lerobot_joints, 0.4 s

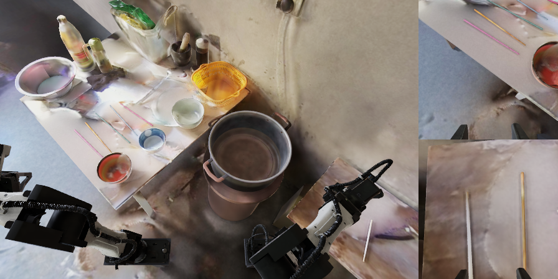R joints -56 58 29 -21 1 -4, 154 -461 98, 35 -54 -77, -80 -60 6, 38. L joints 81 97 96 -84 44 84, 165 522 252, 70 -5 -71, -8 -100 -1, 34. Camera -90 10 877, 52 -1 -86, 0 -100 2
{"right_j1.pos": -55.7, "right_j2.pos": 57.7, "right_j3.pos": 28.9, "right_j4.pos": -21.3, "right_j5.pos": 1.2, "right_j6.pos": -4.5, "right_grip.pos": 40, "left_j1.pos": 80.7, "left_j2.pos": 97.0, "left_j3.pos": 96.4, "left_j4.pos": -84.4, "left_j5.pos": 44.1, "left_j6.pos": 83.8, "left_grip.pos": 36}

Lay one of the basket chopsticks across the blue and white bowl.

{"right_j1.pos": -63.7, "right_j2.pos": 68.6, "right_j3.pos": 27.9, "right_j4.pos": -8.4, "right_j5.pos": -2.6, "right_j6.pos": -10.4, "right_grip.pos": 41, "left_j1.pos": 80.7, "left_j2.pos": 97.0, "left_j3.pos": 96.4, "left_j4.pos": -84.4, "left_j5.pos": 44.1, "left_j6.pos": 83.8, "left_grip.pos": 37}
